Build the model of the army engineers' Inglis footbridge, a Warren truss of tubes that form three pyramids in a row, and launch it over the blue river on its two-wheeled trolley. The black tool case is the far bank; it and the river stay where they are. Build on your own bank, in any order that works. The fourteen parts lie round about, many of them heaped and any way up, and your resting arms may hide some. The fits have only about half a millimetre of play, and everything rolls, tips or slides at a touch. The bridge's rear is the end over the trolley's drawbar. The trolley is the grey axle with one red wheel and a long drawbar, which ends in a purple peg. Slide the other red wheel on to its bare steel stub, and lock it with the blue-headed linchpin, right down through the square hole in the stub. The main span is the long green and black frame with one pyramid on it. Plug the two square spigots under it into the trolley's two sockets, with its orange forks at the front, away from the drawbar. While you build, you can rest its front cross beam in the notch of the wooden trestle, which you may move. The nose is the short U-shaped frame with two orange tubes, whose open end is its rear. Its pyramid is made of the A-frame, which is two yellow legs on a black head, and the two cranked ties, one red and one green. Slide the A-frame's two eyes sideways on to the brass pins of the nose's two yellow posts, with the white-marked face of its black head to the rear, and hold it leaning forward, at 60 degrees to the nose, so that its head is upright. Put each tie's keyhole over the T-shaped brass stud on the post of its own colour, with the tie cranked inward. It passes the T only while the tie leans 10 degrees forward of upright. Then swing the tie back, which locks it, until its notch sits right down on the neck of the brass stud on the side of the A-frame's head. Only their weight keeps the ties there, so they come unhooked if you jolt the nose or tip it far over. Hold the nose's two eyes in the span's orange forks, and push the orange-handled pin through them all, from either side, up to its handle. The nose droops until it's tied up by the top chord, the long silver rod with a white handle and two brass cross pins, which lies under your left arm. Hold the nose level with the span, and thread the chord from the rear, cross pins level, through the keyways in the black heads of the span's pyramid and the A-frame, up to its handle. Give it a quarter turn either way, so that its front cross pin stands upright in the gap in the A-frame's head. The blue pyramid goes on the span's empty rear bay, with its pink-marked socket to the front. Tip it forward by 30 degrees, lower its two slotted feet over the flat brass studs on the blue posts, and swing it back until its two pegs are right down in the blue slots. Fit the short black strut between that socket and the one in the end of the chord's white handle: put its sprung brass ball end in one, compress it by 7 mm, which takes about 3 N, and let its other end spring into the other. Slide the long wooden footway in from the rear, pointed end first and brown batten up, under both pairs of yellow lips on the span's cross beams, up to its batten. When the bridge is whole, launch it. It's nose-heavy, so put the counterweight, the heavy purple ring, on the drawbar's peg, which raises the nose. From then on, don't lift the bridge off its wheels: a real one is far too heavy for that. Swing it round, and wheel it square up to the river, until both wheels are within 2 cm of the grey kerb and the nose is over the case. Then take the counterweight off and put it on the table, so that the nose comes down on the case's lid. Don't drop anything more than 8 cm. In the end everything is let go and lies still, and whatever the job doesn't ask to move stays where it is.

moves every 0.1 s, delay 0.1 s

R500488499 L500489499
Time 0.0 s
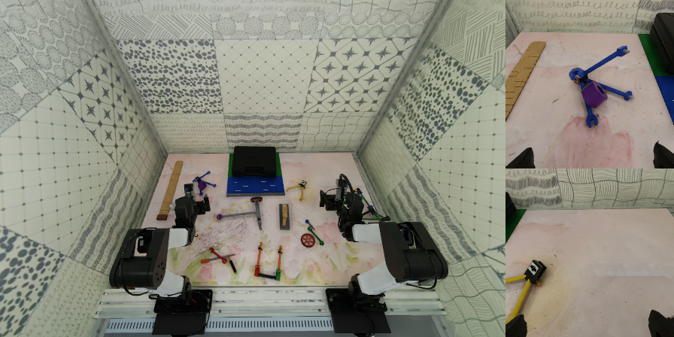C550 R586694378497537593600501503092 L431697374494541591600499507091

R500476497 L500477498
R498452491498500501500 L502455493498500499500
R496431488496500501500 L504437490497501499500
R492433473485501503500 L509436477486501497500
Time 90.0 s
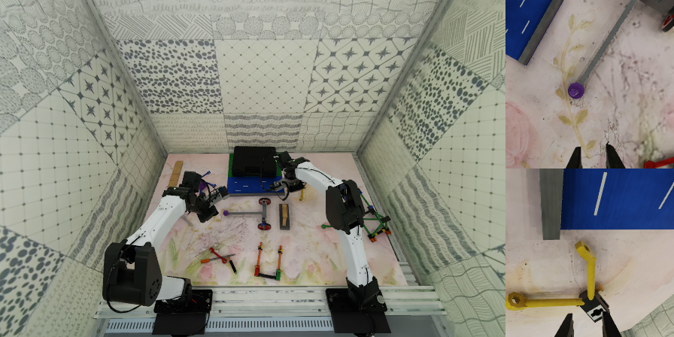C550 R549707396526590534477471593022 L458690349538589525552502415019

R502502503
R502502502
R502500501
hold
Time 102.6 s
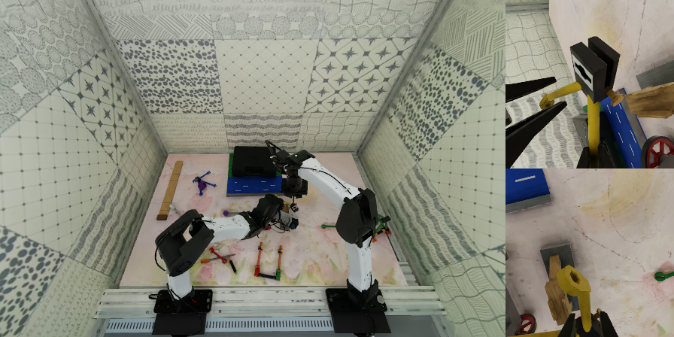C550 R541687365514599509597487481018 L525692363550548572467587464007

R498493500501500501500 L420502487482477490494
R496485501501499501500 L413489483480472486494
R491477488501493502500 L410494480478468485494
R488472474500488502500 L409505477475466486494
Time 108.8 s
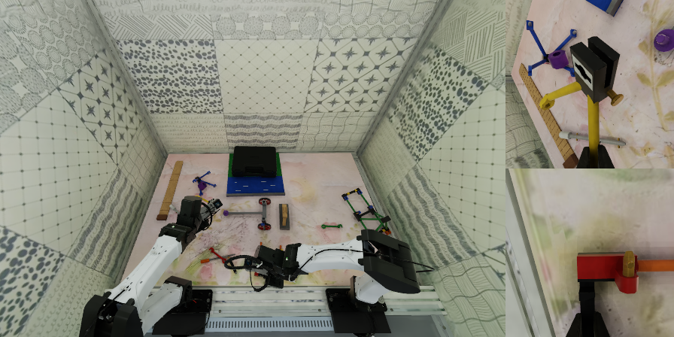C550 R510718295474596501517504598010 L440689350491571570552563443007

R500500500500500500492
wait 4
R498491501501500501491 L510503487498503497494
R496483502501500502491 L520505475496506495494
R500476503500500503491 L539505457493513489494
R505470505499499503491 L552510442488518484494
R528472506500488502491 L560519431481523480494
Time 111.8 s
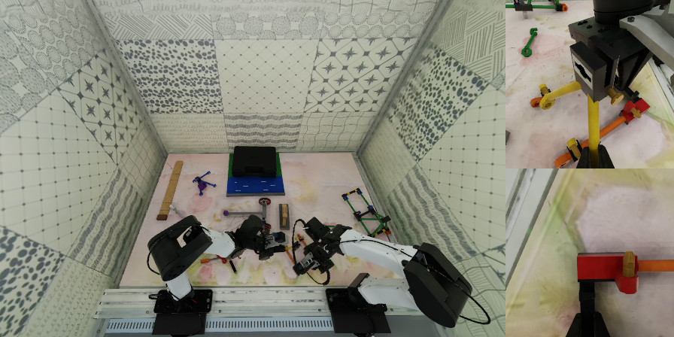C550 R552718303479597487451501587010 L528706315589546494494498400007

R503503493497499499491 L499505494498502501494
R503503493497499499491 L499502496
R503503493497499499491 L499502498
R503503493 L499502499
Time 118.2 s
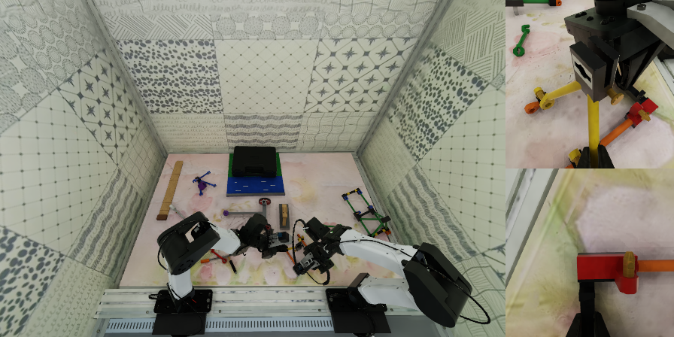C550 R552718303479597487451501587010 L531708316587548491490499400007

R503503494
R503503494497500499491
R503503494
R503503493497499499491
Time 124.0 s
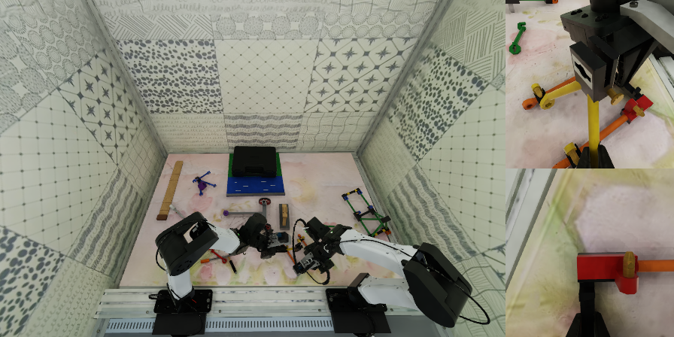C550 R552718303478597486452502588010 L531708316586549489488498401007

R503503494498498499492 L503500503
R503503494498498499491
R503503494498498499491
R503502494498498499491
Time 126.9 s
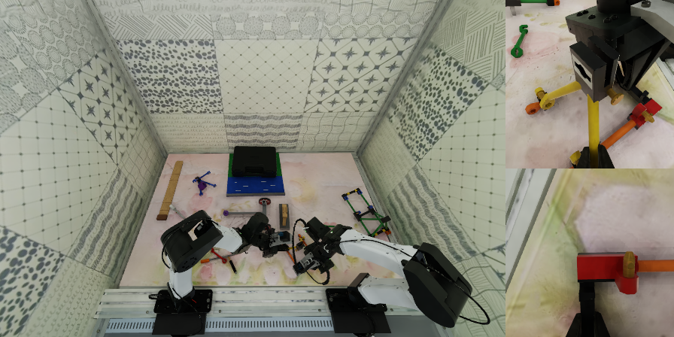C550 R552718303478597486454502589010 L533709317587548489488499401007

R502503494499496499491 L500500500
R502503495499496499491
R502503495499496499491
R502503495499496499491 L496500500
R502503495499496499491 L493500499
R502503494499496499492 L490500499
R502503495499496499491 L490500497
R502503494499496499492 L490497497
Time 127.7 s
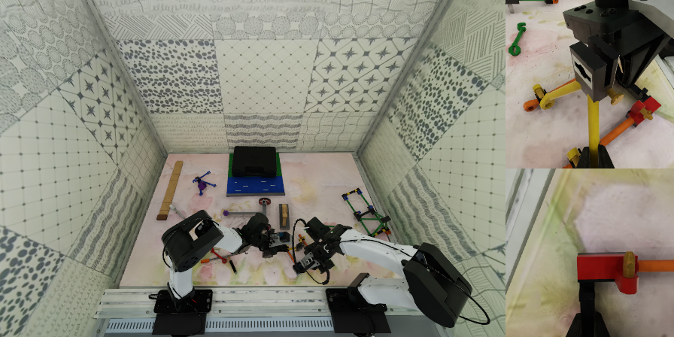C550 R552718303478597486454502589010 L531710316587549488487498401007

R502503494499496499491 L490495498
R502503494499497499491 L490493498
R502503494499497499491 L492491499
R502503494499497499491 L495491501
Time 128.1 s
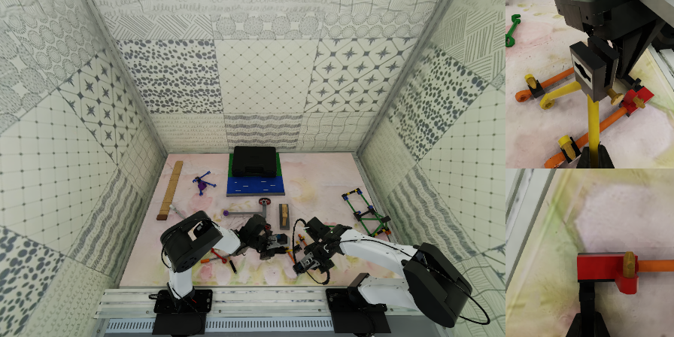C550 R552718303478597486453502588010 L529711315586549488487497401007

R502503494499497499491 L497491502
R502503494499497499491 L497492502
R502503494499497499491 L497492502
R502503494499497499491 L497493502
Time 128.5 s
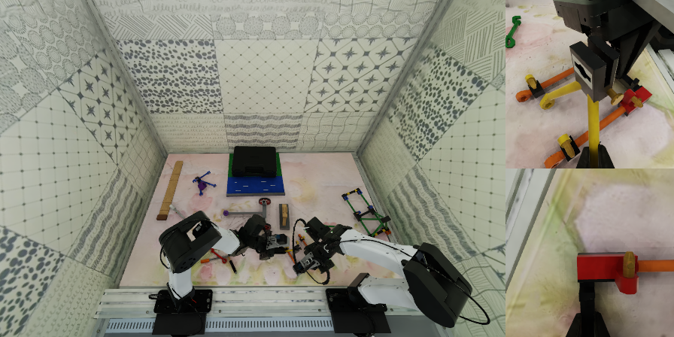C550 R552718303478597486453502588010 L529711315586549488487498401007

R502503494499497499491 L498494501
R502503494499497499491 L498497500
R502503494499497499491
R502502494499497499492
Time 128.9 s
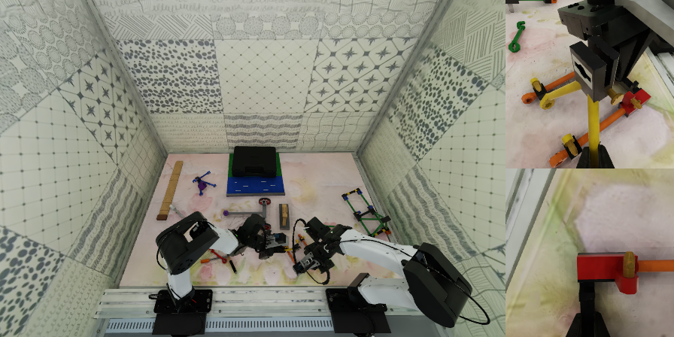C550 R552718303478597486453502588010 L528709315587548489488499401007

R502503494499497499491
R502503494499497499491
R502503494499497499492 L503499500
R502503494498497499491 L505498501
R502503494499497499491 L508497501
R502503494499497499491 L509496501
R502503494499497499491 L508497503
R502503494499497499492 L507498502
R502503494499497499492 L506499501
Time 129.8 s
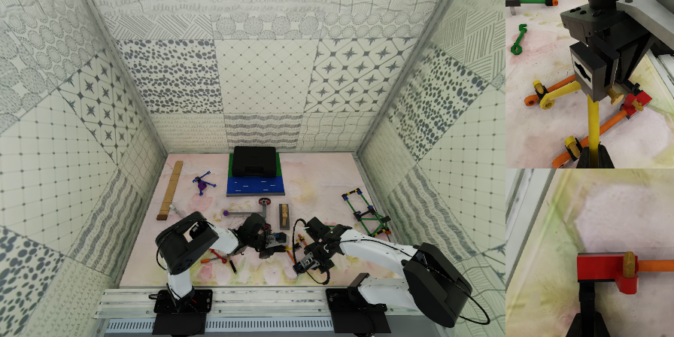C550 R552718303478597486453502588010 L529708316587547489488499401007

R502503494498497499491 L505499501
R502503494499497499491 L505499501
R502503494499497499491 L504500501
R502503494498497499491 L503502501
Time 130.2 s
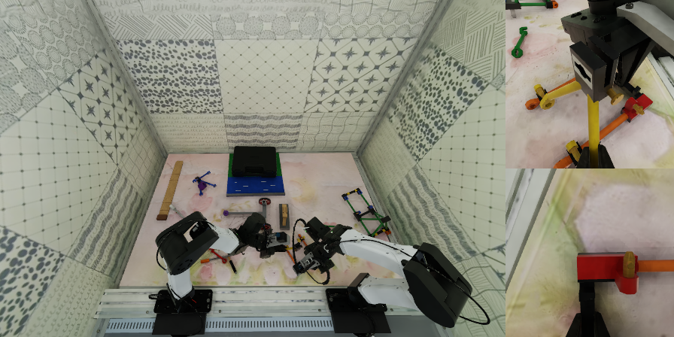C550 R552718303478597486453502588010 L530707316588547489487500401007

R502503494499497499491 L501503500
R502503494499497499491 L500504500
R502503494499497499491 L499504500
R502503494498497499491 L499503501
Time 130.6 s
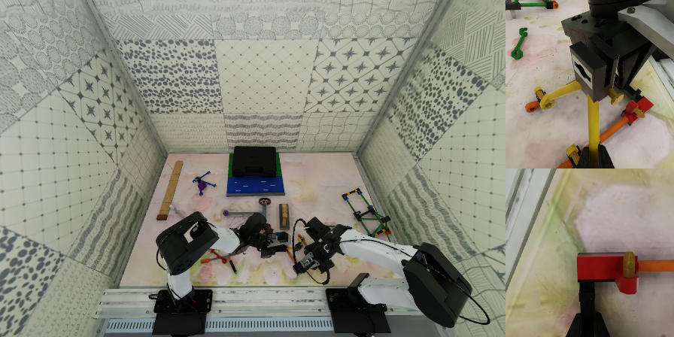C550 R552718303478597486453502588010 L531707316587547489488499401007

R502503494499497499491 L499503500
R502503494499497499491 L499502500
R502503494498497499492 L499502500
R502503494498497499491 L499502500
R502503494499497499492 L499502500
R502503494499497499492
R502503494498497499492
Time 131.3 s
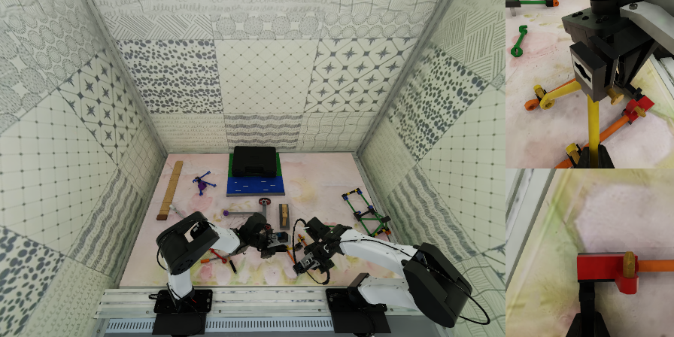C550 R552718303478597486453502588010 L530708316587548489488499401007

R502503494498497499491
R502502494499497499491
R502503494498497499491 L502501502
R502503494498497499492 L505501504499500500494
R502503494499497499491 L505500504
R502503494498497499492 L504498503
R502503494498497499492 L502497501
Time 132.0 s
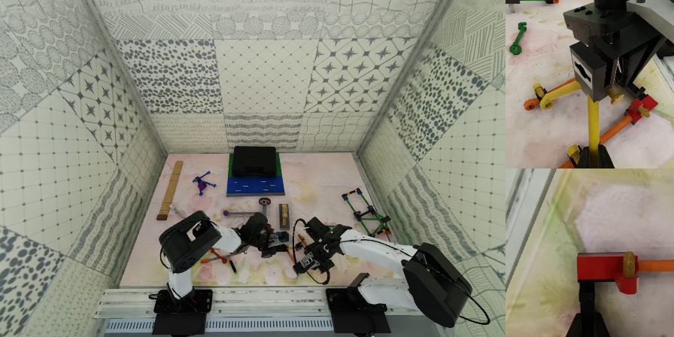C550 R552718303478597486453502588010 L531709317587548489488498401007

R502502494498497499491 L501497500
R502503494498497499492 L501497501
R502503494498497499491 L501497501
R502502494498497499491 L501497500
R502503494498497499492 L502497500
R502503494498497499492 L501498500
R502503494498497499492 L501498500
R502503494498497499491
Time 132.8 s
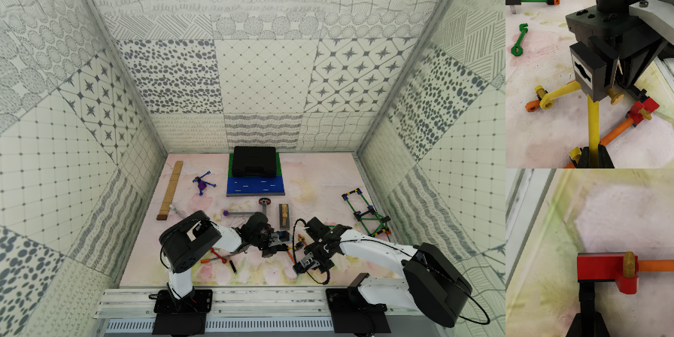C550 R552718303478597486453502588010 L532708317587548489488498401007

R502503494498497499491
R502503494498497499492
R502503494498497499491 L501498500
R502503494498497499492 L502498501
R502503494498497499491 L502498501
R502503494498497499491
R502502494498497499491
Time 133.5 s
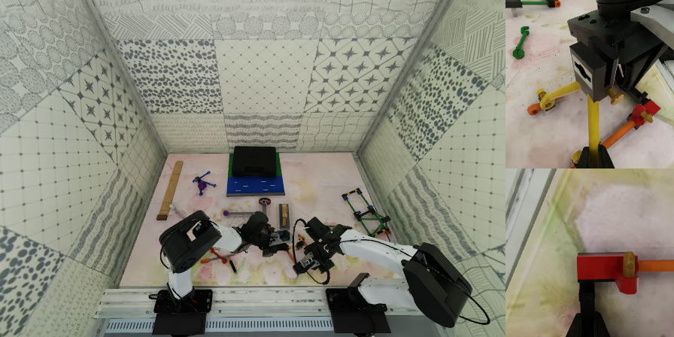C550 R552718303478597486453502588010 L532708317587548489488498401007

R502503494498497499492
R502503494498497499491
R502503494498497499491
R502502494498498499491
R502502494498498499492
R502503494498498499491 L501500501500499500494
R502503494498497499491 L502500502
R502502494498497499491 L503499503
R502502494498498499491 L504499505
R502503494498498499491 L506499506
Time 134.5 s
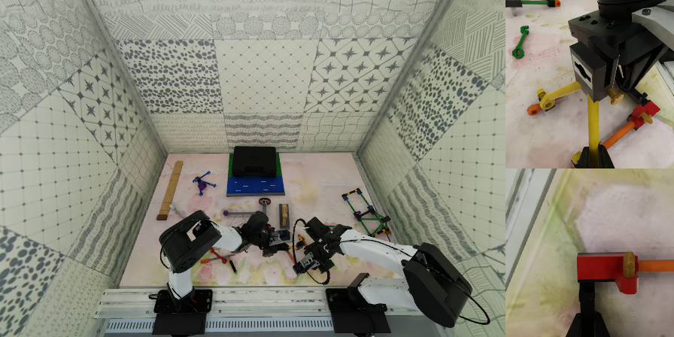C550 R552718303478597486453502588010 L532708317587548488488497401007

R502503494498498499492 L509499507
R502503494498498499492 L508498506
R502502494498497499492 L509498506502499498494
R502503494499497499491 L500500500500500500494
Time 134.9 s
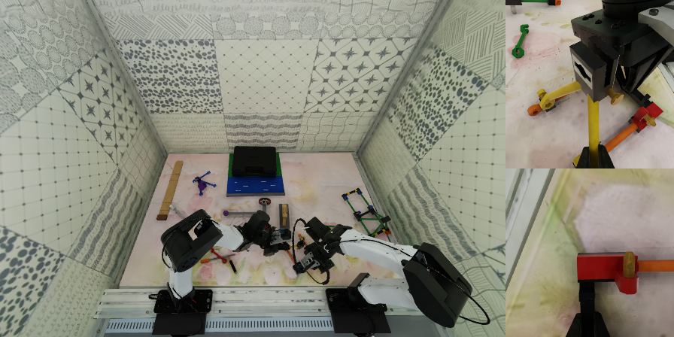C550 R552718303478597486454502589010 L533708318587548488488496401007

R502503494499496499491
R502503494499496499491
R502503494499496499491
R502503494499496499492 L500499502
R502503494499496499491 L500498505501499499494
R502503494499496499491 L502496506
R502503494499496499492 L505495506501499498494
R502503494499496499492 L508495506
R502503494499496499492 L511495506501500498494
R502503494499496499492 L513495507
R502503494499496499492 L500500500500500500494
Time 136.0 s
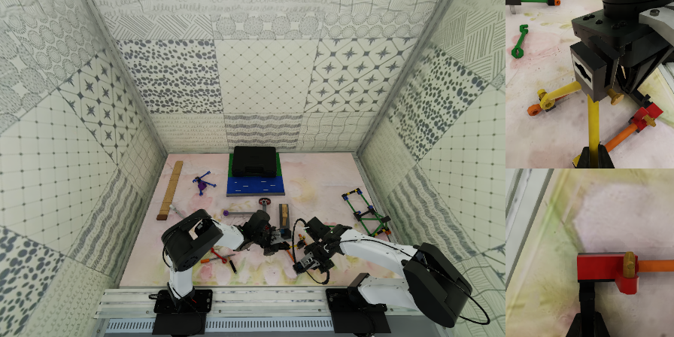C550 R552718303479597486455502589010 L534708318587548487487496401007

R502503494499495499492 L500500500
R501503494499495500492 L499500500
R501503494499495500492
R501503494499495500492 L500500501
R501503494499495500492 L502500501
R501503494499495500492 L503500502
R501503494499495500492 L505500503
R501503494499495500492 L506500504
R501503494499495500492 L507500504
R501503494499495500492 L508500505
R501503494499495500492 L508500504
R501503494499495500492 L508500504
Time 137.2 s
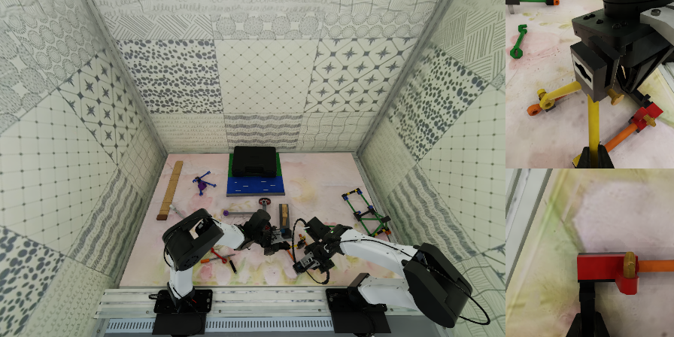C550 R552718303479597486455503589010 L534708318586548486487495401007

R501503494499495500492 L508500504
R501503494499495500492 L508500504
R501503494499495500492 L508500504
R501503494499495500492 L508500504
R501503494499495500492 L507500504
R501503494499495500492 L507500504
R501502494499495500492 L508500504
R501503494499495500492 L508500504
R501503494499495500492 L508500504
R501503494499495500492 L508500505
R501503494499495500492 L508500505
R500503494499495500492 L507500505
R500503494499495500492 L507499505
R500503494499495500492 L507499505
R500503494499495500492 L507499504
R500503494499495500492 L507499504
R500503494499495500492 L508499504
R500503494499495500492 L508499504
R500503494499495500492 L508500504
R500503494499495500492 L509500504
R500503494499495500492 L509500504
R500503494499495500492 L508500505
R500503494499495500492 L508501505
R500502494499495500492 L508500505
R500503494499495500492 L508500506
R500503494499494500492 L507500506
R500503494499494500492 L507499506
R500503494499494500492 L507499506
R500503494499494500492 L507499505
R500503494499494500492 L507498505
R500502494499494500492 L508498505
R500503494499494500492 L508498505
R500503494499494500492 L509499504
R500502494499494500492 L509499504
R500502494499494500492 L509499505
R500503494499494500492 L509500505
R500502494499494500492 L509500505
R500502494499494500492 L509500505
R500503494499494500492 L508500506
R500503494499494500492 L508500506
R500503494499494500492 L508500506
R500502494499494500492 L508499506
R500502494499494501492 L508499506
R500503494499494500492 L508498506
R500503494499494500492 L508498506
R499502494499494501492 L508498506
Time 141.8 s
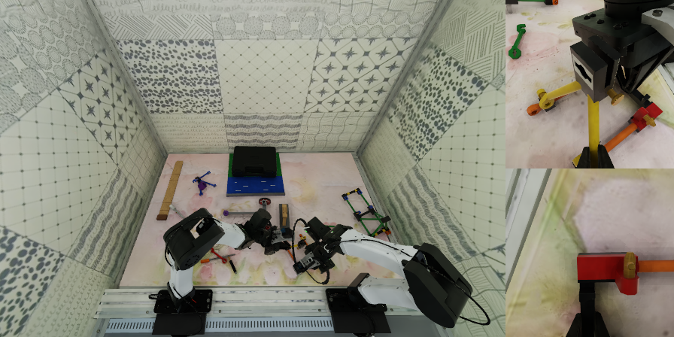C550 R553718303479597486455503589010 L534708318586549485486494401007

R500503494499494501492 L508498506
R500502494499494501492 L508498505
R499502494499494501492 L509498505
R499502494499494501492 L509499505
R499503494499494501492 L509499505
R500503494499494501492 L509500505
R499503494499494501492 L509500506
R499502494499494501492 L509500506
R500503494499494501492 L509500506
R499502494499494501492 L508500507
R499503494499494501492 L508499507
R499503494499494501492 L507499507
R499503494499494501492 L507498507
R499502494499494501492 L507498507
R499502494499494501492 L508498506
R499503494499494501492 L508498506
R499502494499494501492 L508498506
R499503494499494501492 L508498506
R499503494499494501492 L509498506
R499502494499494501492 L509498505
R499502494499494501492 L509499505
R499503494499494501492 L509499506
R499502494499494501492 L509499506
R499503494499494501492 L509500507
R499503494499494501492 L509499507
R499502494499494501492 L509499507
R499502494499494501492 L508499507
R499503494499494501492 L508499508
R499503494499494501492 L508498507
R499502494499494501492 L508498507
R499502494499494501492 L508497507
R499503494499494501492 L508497507
R499503494499494501492 L509497506
R499502494499494501492 L509498506
R499502494499494501492 L509498506
R499503494499494501492 L509498506
R499503494499494501492 L510500505
R499502494499494501492 L510500506
R499502494499494501492 L510499506
R499502494499494501492 L510498507
R499502494499494501492 L510497508
R499503494499494501492 L509496509
R499502494499494501492 L509496510
R499503494499494501492 L508496509
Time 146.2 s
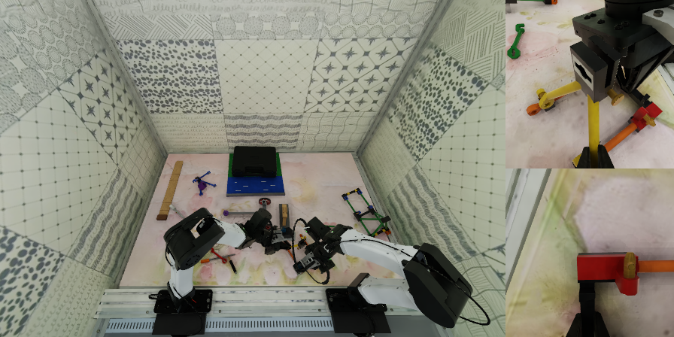C550 R553718303480597486455503589010 L534708318586549484486494401007

R499502494499494501492 L508496509
R499503494499494501492 L508496509
R499502494499494501492 L508496510
R499502494499494501492 L509496510502498499494
R499503494499494501492 L500500500500500500494
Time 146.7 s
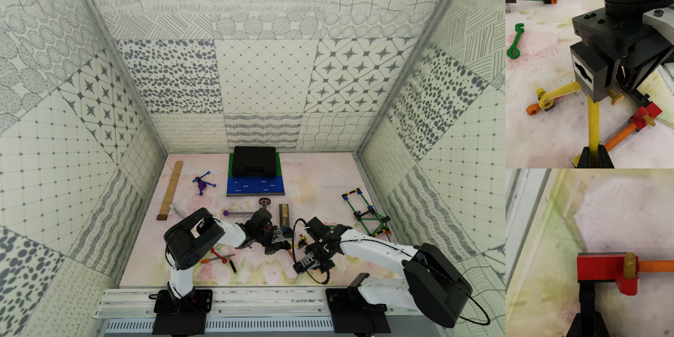C550 R553718303480597486455503589010 L534708319586549484485494401007

R499503494499494501492
R499502494499494501492
R499502494499494501492
R499503494499494501492
R499503494499494501492
R499503494499494501492
R499502494499494501492
R499502494499494501492
R499502494499494501492
R499503494499494501492
R499503494499494501492
R499502494499494501492 L499500500
R499502494499494501492 L498500499
R499503494499494501492 L498500499
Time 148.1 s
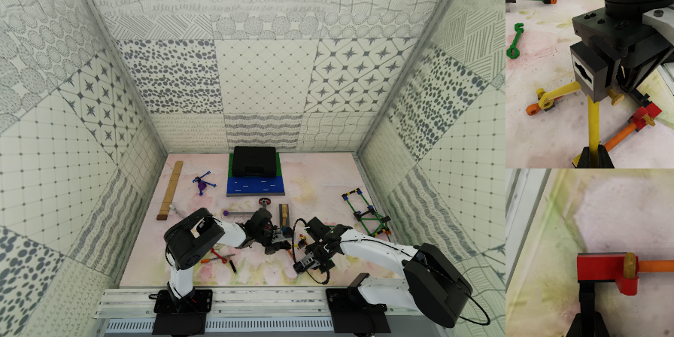C550 R553718303480597486455503589010 L534708318586549484485493401007

R499502494499494501492
R498502494499495501492
R498502494499495501492
R498502494499495501492
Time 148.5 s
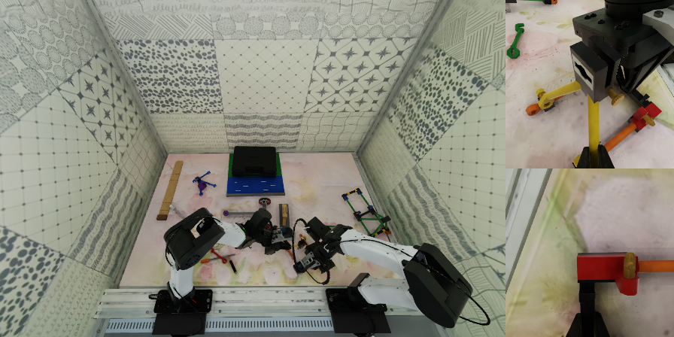C550 R553718303480597486455503589010 L534708318586549484486493401007

R499503494499495501492
R499502494499495501492
R499502494499495501492
R499502494499495501492 L499499502
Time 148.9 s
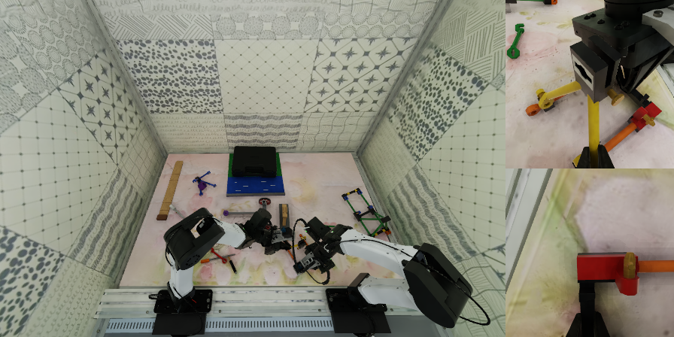C550 R553718303480597486454503589010 L534708318586548484486493401007

R499502494499495501492 L499498505501499499494
R499502494499496501492 L501497506
R499502494499496501492 L503496506
R499502494499496501492 L507495506
R499502494499496501492 L509495506501500498494
R499503494499496501492 L511495507
R499502494499496501492 L511495508
R499502494499496501492 L511495508
R499502494499496501492 L511495508
R499503494499496501492 L511495508
R499503494499496501492 L511495508
R498502494499495501492 L500500500500500500494
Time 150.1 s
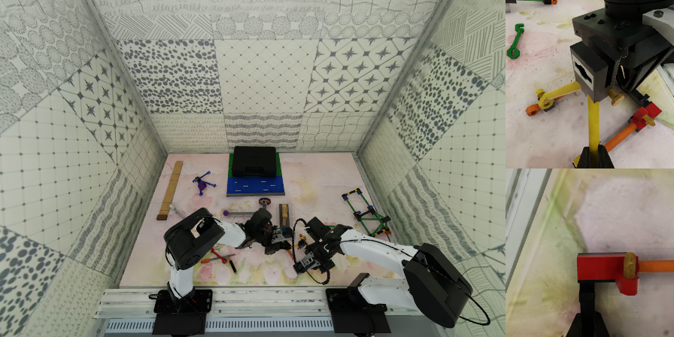C550 R553718303480597486455503589010 L534708318586549484485493401007

R498502494499495501492
R499503494499495501492
R498502494499495501492
R498502494499495501492 L500499502
R498502494499495501492 L501498505501499499494
R498502494499495501492 L502497506
R499502494499495501492 L504495507501499498494
R498502494499495501492 L507495507
R498502494499495501492 L510495507
R499503494499495501492 L512495507501500497494
R499502494499495501492 L512495508
R498502494499495501492 L512495508
R498502494499494501492 L511494508
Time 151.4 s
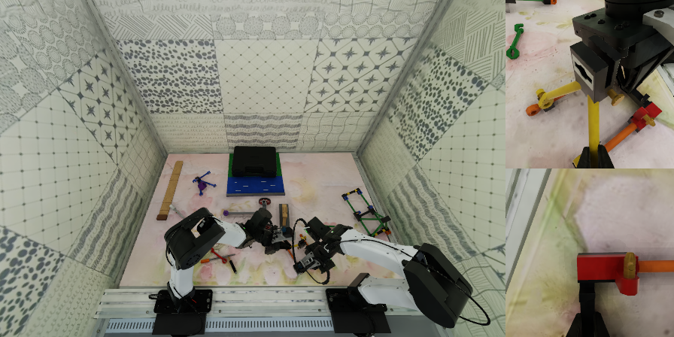C550 R553718303480597486455503589010 L535708319586549483485493401007

R498502494499494501492 L511494508502499498494
R498502494499494501492 L511494508502499498494
R498502494499494501492 L511494508502499498494
R498502494499494501492 L511494508502499497494
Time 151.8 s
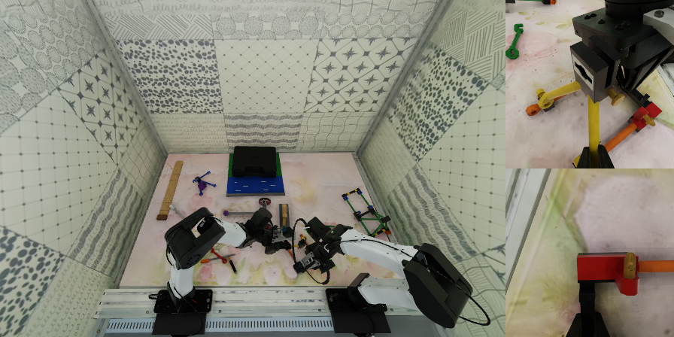C550 R553718303480597486455503589010 L535708319586549483485493401007

R498502494499494501492 L511494508502499497494
R498502494499494501492 L506494506502499497494
R498502494499494501492 L503493505502499497494
R498502494499494501492 L500493504502499497494
R498502494499494501492 L497493503502500497494
R498502494499494501492 L496493502502500497494
R498503494499494501492 L494494500502499497494
R498502494499495501492 L492495499
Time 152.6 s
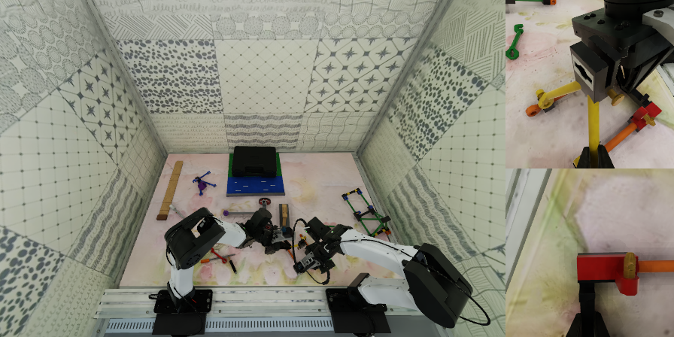C550 R553718303480597487454503589010 L534708318586548484485494401007

R498502494498496501492 L492495500
R498502494498496501492 L494495502
R499502494498496501492 L496495502
R499502494498496501492 L496496502
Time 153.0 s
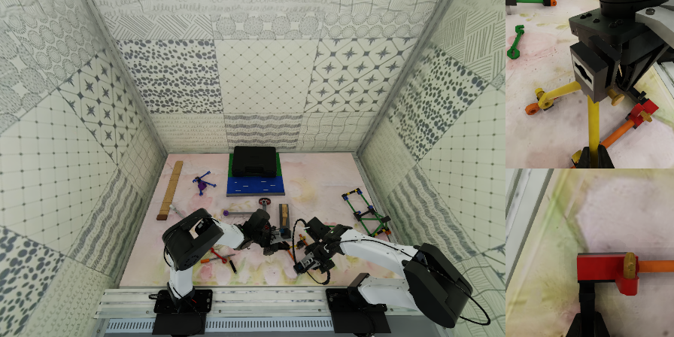C550 R553718303480597487453503588010 L533708318587548485485495401007

R499502494498497501491 L496496501
R499503494498497501492 L497496501
R499502494498497501492 L497496501
R499502494498497501491 L499497500
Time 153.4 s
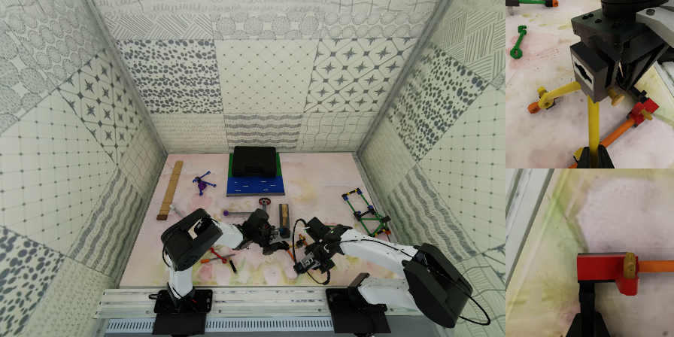C550 R553718303480597487453502588010 L532707319587547486486495401007

R499502494498497501491
R499502494498497501491
R499502494498497501491
R499502494498497501491
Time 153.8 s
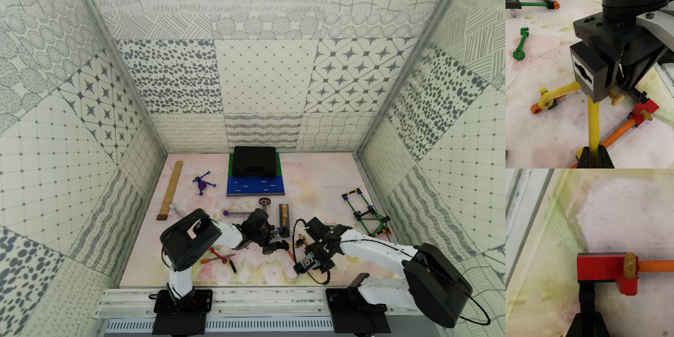C550 R553718303480597487453502588010 L532707319587547485486495401007

R499502494498497501491
R499502494498497501491
R499502494498497501492
R499502494498497501491 L497500499
R499502494498497501491 L494500498501499500494
R499502494498497501491 L493501496501499501494
